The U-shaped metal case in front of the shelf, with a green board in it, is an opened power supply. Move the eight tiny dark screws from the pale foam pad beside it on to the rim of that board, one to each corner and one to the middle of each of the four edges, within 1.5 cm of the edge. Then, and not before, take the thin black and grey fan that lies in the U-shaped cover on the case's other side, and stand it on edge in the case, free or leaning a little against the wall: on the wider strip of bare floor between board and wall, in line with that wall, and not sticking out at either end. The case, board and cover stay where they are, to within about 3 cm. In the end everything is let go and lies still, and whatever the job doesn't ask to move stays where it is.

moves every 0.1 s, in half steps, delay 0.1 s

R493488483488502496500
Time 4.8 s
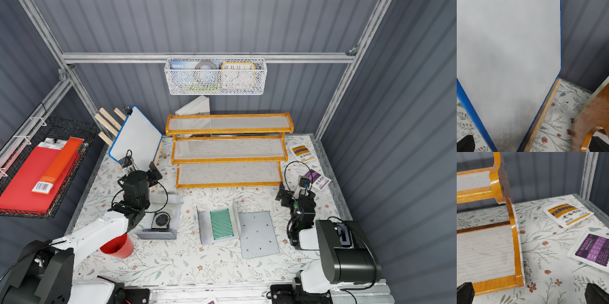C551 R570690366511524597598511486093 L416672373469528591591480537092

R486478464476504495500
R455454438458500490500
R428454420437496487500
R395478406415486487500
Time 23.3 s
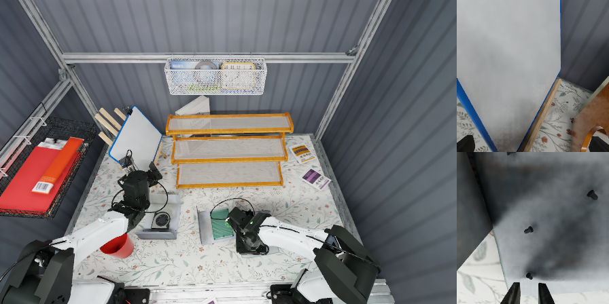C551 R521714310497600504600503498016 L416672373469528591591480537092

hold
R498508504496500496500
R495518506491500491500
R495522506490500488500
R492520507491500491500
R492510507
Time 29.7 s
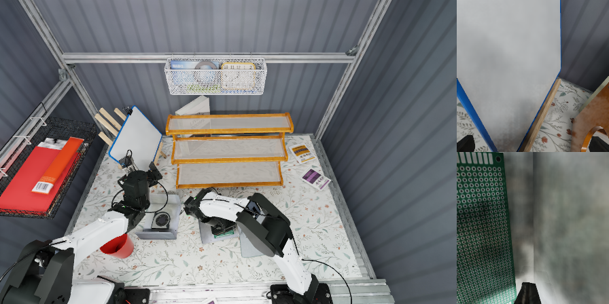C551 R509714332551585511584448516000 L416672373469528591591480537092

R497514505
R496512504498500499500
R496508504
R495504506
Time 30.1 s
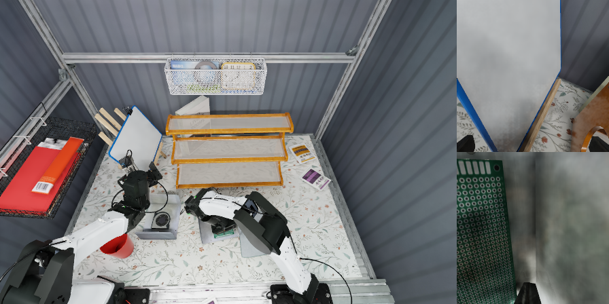C551 R509716333553584510583446516000 L416672373469528591591480537092

R496502504
R496502504
R496502504
R496502504
R496502504
R496502503
R496502503
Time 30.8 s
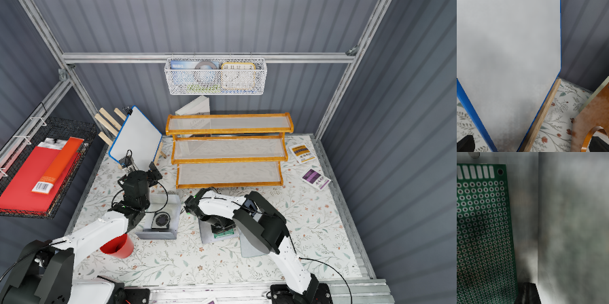C551 R509716333553584510583446516000 L416672373469528591591480537092

R497502501
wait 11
R498502499
R498502495
R501502489500498500500
R501500485499496497500
R504500478497496496500
R509500473496494496500
R510500467494494495500
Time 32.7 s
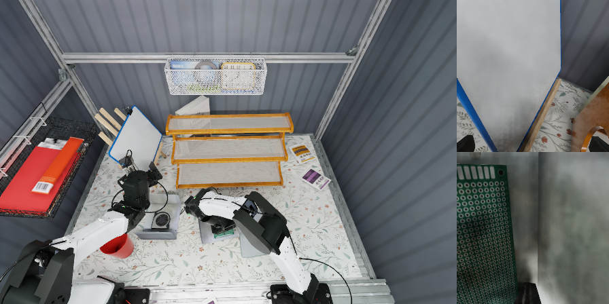C551 R509716333552584513583446517000 L416672373469528591591480537092

R511500461492494494500
R513500455488496492500
R516500450487496491500
R517500444482496491500
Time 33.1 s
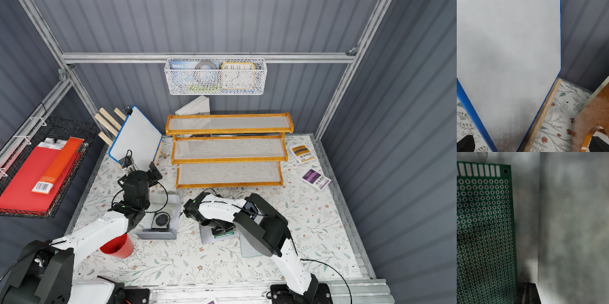C551 R509716333553583518581445518000 L416672373469528591591480537092

R518500437480496490500
R520500432477496488500
R522500428477496488500
R523500427475498488500
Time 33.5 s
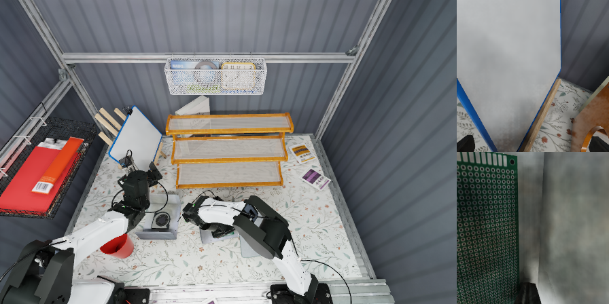C551 R509716331553582522580443520000 L416672373469528591591480537092

R523500427474498489500
R524500429474500489500
R526500430474502489500
R525500436474502489500
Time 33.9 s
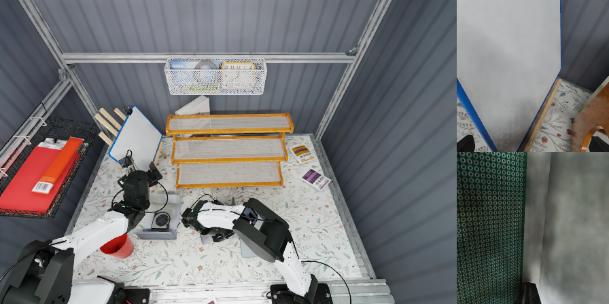C551 R509716328553581523578442523000 L416672373469528591591480537092

R524500443474504489500
R520480450478504489500
R520460456479502488500
R523456458498496495514
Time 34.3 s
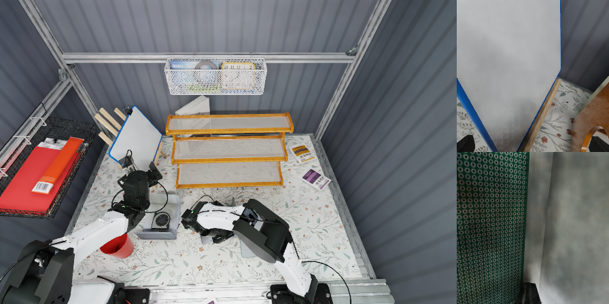C551 R510716326554582521578442524000 L416672373469528591591480537092

R525452468521490502505
R521454466543486521500
R512460468560484536500
R495480466548488557507
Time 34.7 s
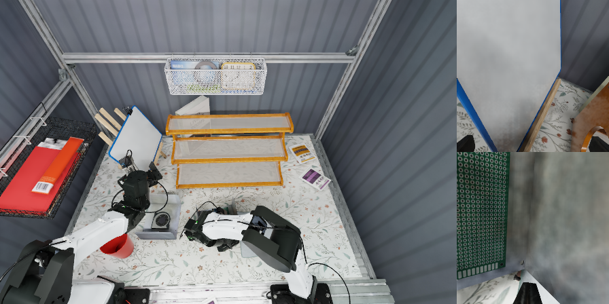C551 R515712318547581534579444524001 L416672373469528591591480537092

R481500466532492571507
R468508475508498582510
R459510480492500588507
R454502493491498581507
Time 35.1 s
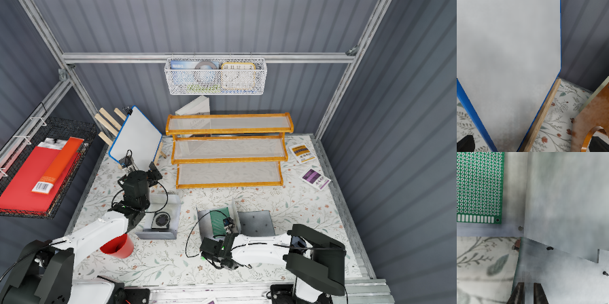C551 R516714312512589543595477522012 L416672373469528591591480537092

R460496505496496567500
R469490514504496546500
R477484520509498531500
R481484515508498520500
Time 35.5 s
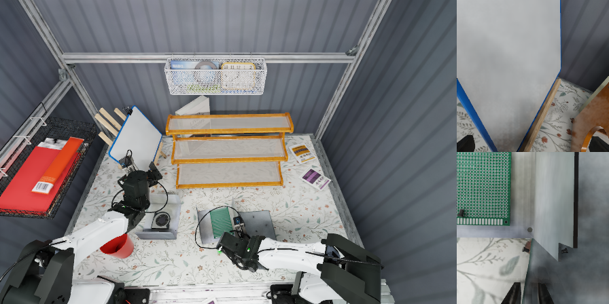C551 R515714314494590544598497521015 L416672373469528591591480537092

R485486508505498512500
R487488503503498508500
R491490500502498505500
R494490499
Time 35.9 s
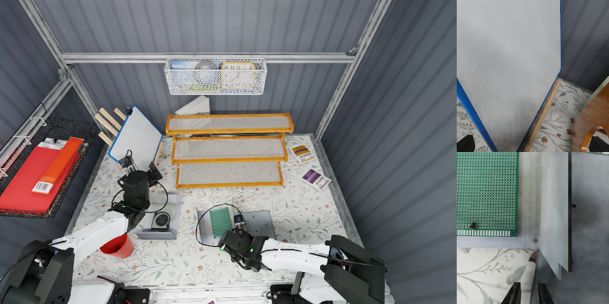C551 R514714315490588546598500521015 L416672373469528591591480537092

R496492498
R496492498
R497496496
hold
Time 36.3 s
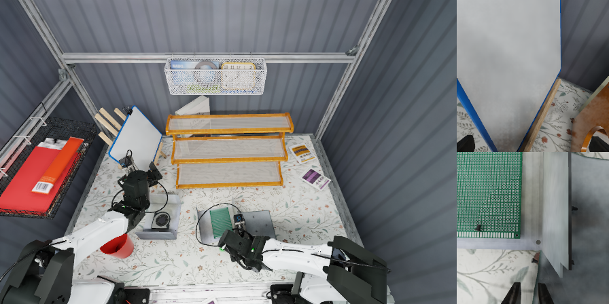C551 R513712315488588546598502521015 L416672373469528591591480537092

hold
hold
R507496508504518497500
R512492517507534495500
R508492520504560493500
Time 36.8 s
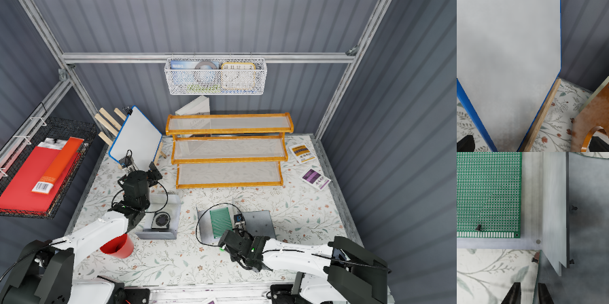C551 R514713315491588547599501517015 L416672373469528591591480537092

R502492519502576492500
R501496512497590492500
R510502503492596489500
R516502499490596484500
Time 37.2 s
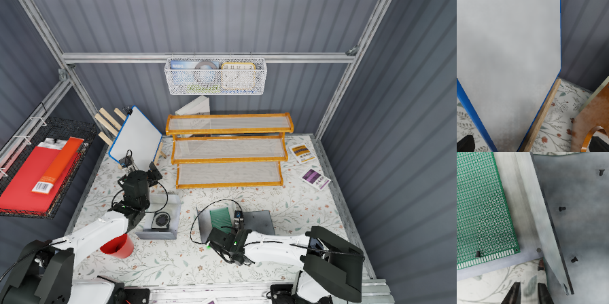C551 R510712318508590544598500481015 L416672373469528591591480537092

R522500495489594481500
R529498495492582480500
R535498493493572479500
R539502493495552479500
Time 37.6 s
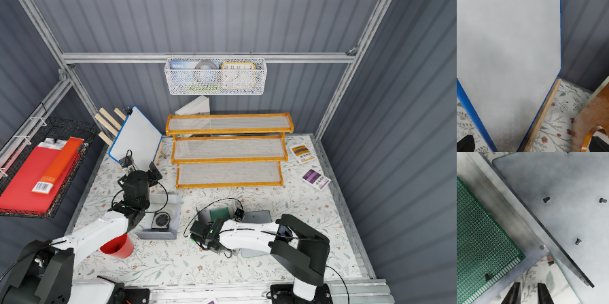C551 R508712319527591533583496445015 L416672373469528591591480537092

R538504494495536479500
R535504493495522482500
R528502494496514485500
R521500495497508487500
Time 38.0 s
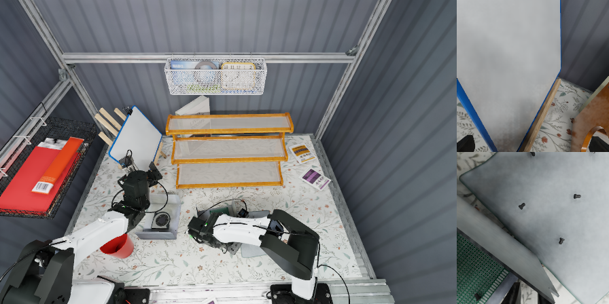C551 R511712319534590528575492434015 L416672373469528591591480537092

R518500495497506487500
R516502495497504487500
R516502495497504487500
R515502496498504490500
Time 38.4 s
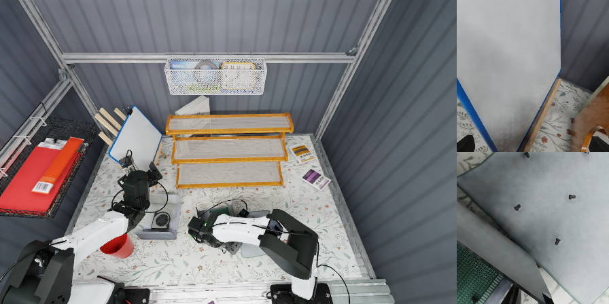C551 R511712319536589527574490433015 L416672373469528591591480537092

R513500497499502493500
R507498499
hold
hold
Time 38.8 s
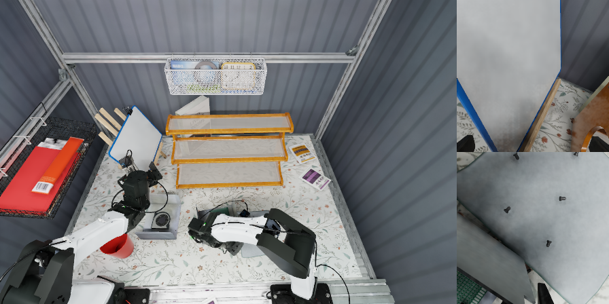C551 R513712318539588525573487432015 L416672373469528591591480537092

hold
hold
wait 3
R502510510499502497500
R505520516496506494500
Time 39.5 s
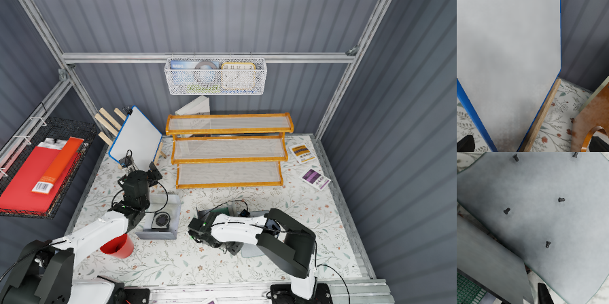C551 R513712319540588526573487432015 L416672373469528591591480537092

R505524513496506494500
R503520508496504494500
R499514502498500495500
R497514501497500496500
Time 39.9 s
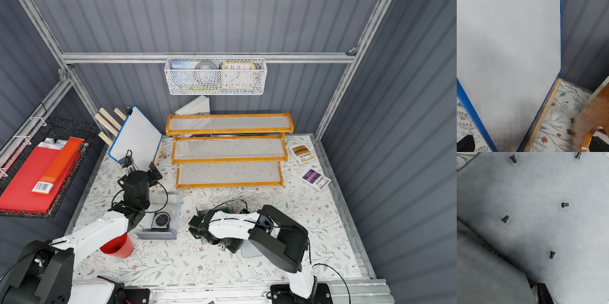C551 R514715320545587522570482431015 L416672373469528591591480537092

R497514501
R497512501
R497512501
R497512501
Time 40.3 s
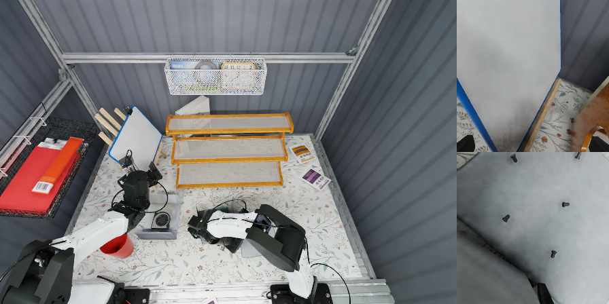C551 R514715320546586522570481431015 L416672373469528591591480537092

R497512501
R497512501
R497512501
R497512501
R496512498500498500495
R496512498500498500495
R497512496
R500510496
R500510496
